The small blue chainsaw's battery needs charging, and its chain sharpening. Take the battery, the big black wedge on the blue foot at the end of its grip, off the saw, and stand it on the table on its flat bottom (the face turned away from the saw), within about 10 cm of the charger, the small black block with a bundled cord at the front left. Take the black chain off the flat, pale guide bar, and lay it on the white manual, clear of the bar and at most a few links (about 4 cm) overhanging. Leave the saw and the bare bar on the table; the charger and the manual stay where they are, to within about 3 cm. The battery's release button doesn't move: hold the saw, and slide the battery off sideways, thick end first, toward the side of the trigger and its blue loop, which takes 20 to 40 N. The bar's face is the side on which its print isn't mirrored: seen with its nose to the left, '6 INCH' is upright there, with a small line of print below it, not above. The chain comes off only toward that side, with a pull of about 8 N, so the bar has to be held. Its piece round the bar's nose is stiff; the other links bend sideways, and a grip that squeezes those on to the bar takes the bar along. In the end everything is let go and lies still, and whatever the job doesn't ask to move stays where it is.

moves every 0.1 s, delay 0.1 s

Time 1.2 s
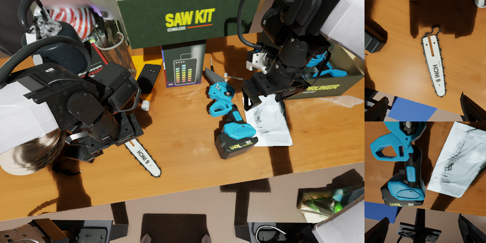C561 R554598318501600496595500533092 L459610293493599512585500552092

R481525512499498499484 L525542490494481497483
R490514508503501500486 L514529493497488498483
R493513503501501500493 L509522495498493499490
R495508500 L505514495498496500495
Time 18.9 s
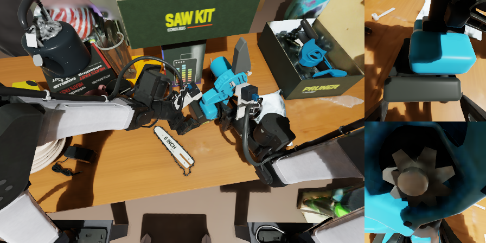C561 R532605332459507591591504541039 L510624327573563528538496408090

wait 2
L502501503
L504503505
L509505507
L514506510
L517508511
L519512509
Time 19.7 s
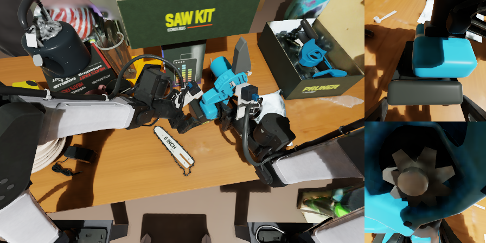C561 R532605332459507591591504541039 L511623328573562529538497408090

L516514507
L515513505
L512511504
L510510504
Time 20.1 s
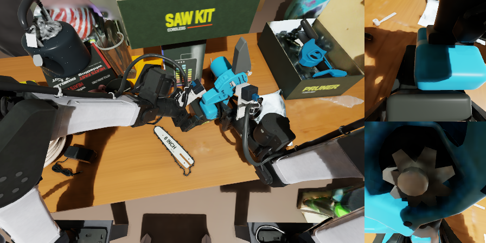C561 R532605332459507591591504541039 L513624330574561528538497408090

L509510504
L509510504
L509510503
L509510503
L506509502
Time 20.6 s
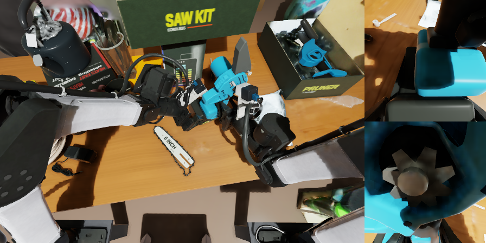C561 R532605332459507591591504541039 L514624331574561528538497408090

L503505502
L501502501
hold
hold
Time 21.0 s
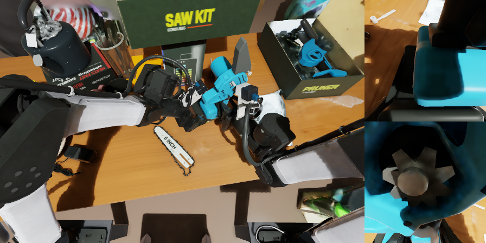C561 R532605332459507591591504541039 L516626331573563529539496408090

hold
L500500500500501500460
L500500500500501500460
L499500502500500500460
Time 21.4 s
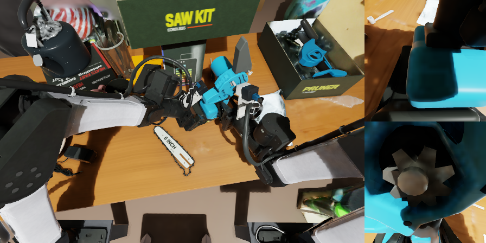C561 R532605332459507591591504541039 L516626330573562528538496408081

L498500502500500500460
L499500501500500500460
R501500500500501500490 L495500499
R504500501500503500490 L491500497
R508500503500505500490 L484500493
R513500505500508500490 L477501490
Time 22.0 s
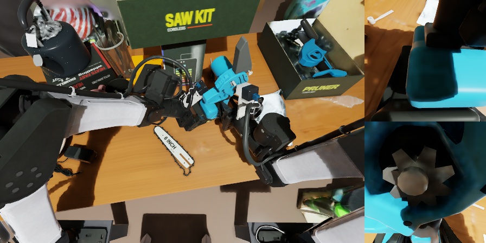C561 R532605332459507591591505541039 L516627330573562528538496408081

R517500507500510500490 L470500487
R523500509500513499490 L465500485
R530500512500516498490 L462500484
R538500516501520496490 L460499484
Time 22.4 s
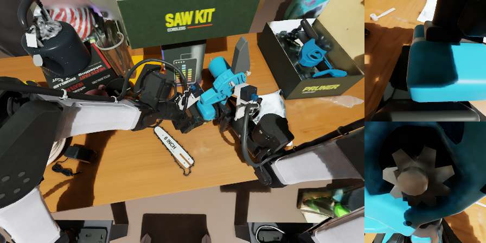C561 R530605331457507590590508543039 L513627329573562529539496408081

R545500519502523495490 L458499483
R552500522502527493490 L457498483
R558501524503531491490 L457499483
R563502526503534489490 L457499482
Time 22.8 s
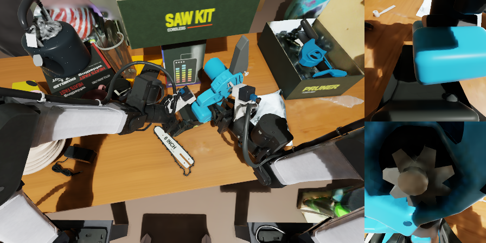C561 R528604330452506588587514547039 L503627325573562528538497407079

R551504520501528491490 L464493484
R524508507499514493490 L476477486505503496490
R509509501498506493490 L480475486505504495490
R505510500497504494490 L483477486505505494490
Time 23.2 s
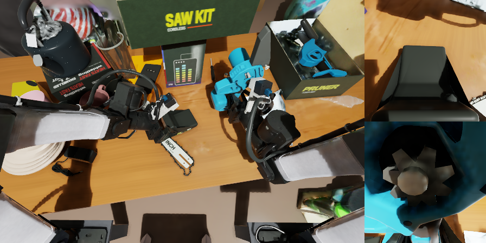C561 R542602337476504597597509524039 L490631321569567528543494410079

R505510500497504494490 L488478487504505494490
R505510500497503494490 L492479488504505494490
R503509500498502495490 L497479490504505494490
R501507499498501497490 L500479492504505494490
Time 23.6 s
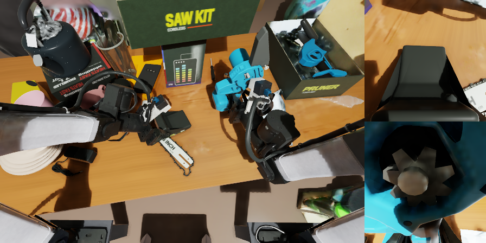C561 R543603337478505597597506522039 L485630319568567528543494410079

R501506499 L502480492504505494490
R500505499 L502480493504505494490
R499504499 L502480493504504494490
R499503499 L502480493504504494490
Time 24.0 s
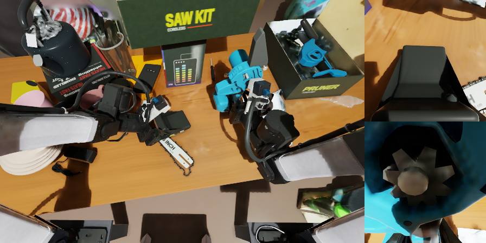C561 R544604337479506598598504521039 L485630319569567528542495409079

R499503499 L503482495503504495490
R499503499 L503488497502503496490
R499503499 L502495498
R500503499
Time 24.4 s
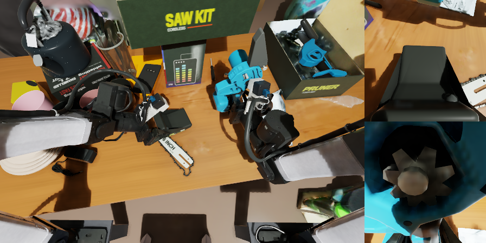C561 R543604337479506598598504521039 L485625317573563527538495408079

R500502499
R500503499
R500502499
R497504504 L489500496500492500490
R494506508499498501490 L479499490500485501490
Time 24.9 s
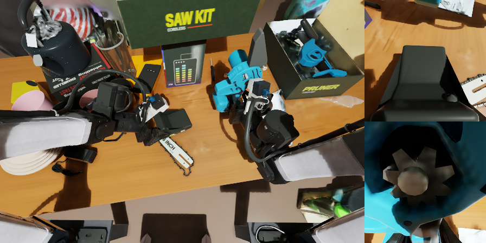C561 R543604337479506598598504521039 L485625317574562527538495408079

R489510515498495501490 L463500482498472502490
R484513522497493502490 L451501480497462503490
R480514525497492503490 L443502479495455503490
R479514525497491504490 L439504481494451503490
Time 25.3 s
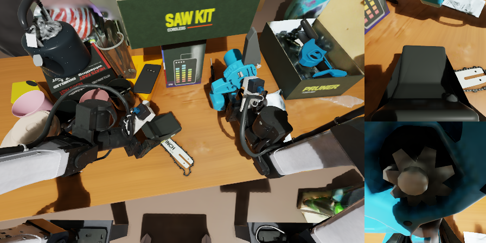C561 R540606341476508597597505524039 L475623308565561544558497418079

R481516523497491504490 L438504483495449503490
R483518521497491504490 L435504482496448504490
R490522514497494503490 L436505482497448504490
R495524509498496502490 L435504484499447504490
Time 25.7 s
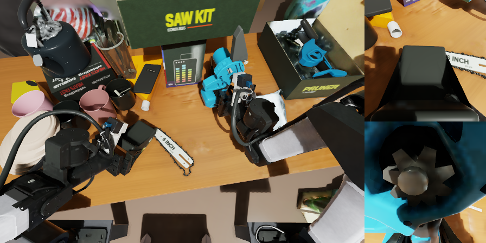C561 R534611347468510594595508531039 L458623297540566564587495451079

R499520505 L447513490501460503490
R501515505 L458522495502472503490
R501509505 L471525498501482504490
R501506506 L479523498500489505490
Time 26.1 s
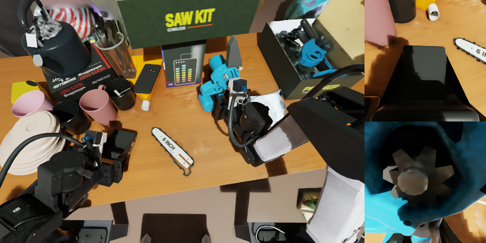C561 R533617348467511594594509533039 L446628291519566573598495479079

R502505506 L483515501500491505490
R502504505 L485513501499492505490
R502504504 L486509501499492505490
R502504504 L486506502499492505490
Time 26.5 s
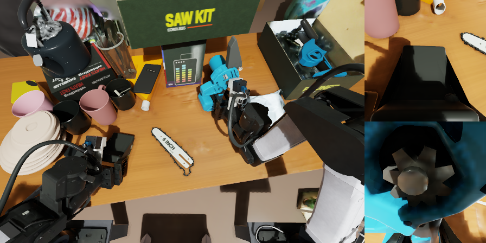C561 R533618348466510594594509533039 L445632291518565574598494481079

R502504504500500501519 L486505501499492505514
R502504504500500501519 L486505501499492505513
R502505503499500501516 L486505501499492505511
R502514499496499499500 L486507500498493506500
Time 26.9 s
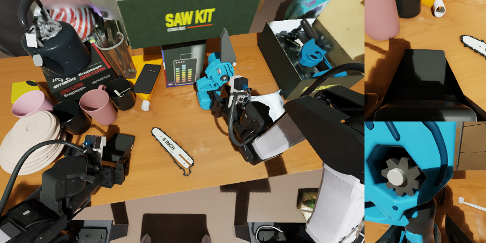C561 R533614350466505594594510533056 L445631291517564575598494482090

R503521496494500498500 L488507499498494505500
R502522495493500497500 L491505499498496504500
R504518486492500496500 L493494501499497503500
R507512478491500494500 L495484501499498502500
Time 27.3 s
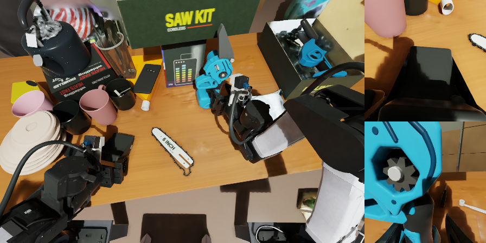C561 R533615350466506594594510534056 L443633291512566574599497486091

R512501465490501492500 L499464507
R515486459492501491500 L503447512505499499500
R512476454493501490500 L511443518503496497494
R509478451492501489500 L518449518499493496494
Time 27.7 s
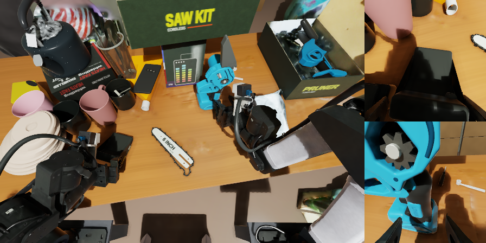C561 R536619341465521591594510533056 L441627290508569572599500488091

R495480445485503487489 L529469519489485493480
R481481441480504486489 L537485519483478490483
R473478442480505487484 L542495521479471488475
R471472452482509490489 L545497521479468487482
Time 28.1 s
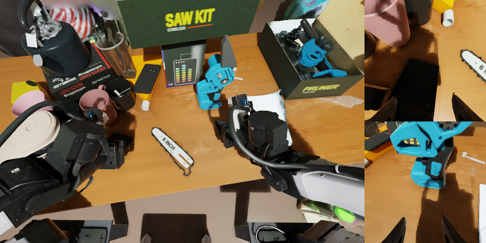C561 R533619317470555578594502535043 L449617296499581559600500503064

R468479457490511495490 L549495523480466485475
R466488458499512500495 L553496522480466484483
R467502457502512501493 L553504518479467483476
R469511457501513500495 L553510515479468483483
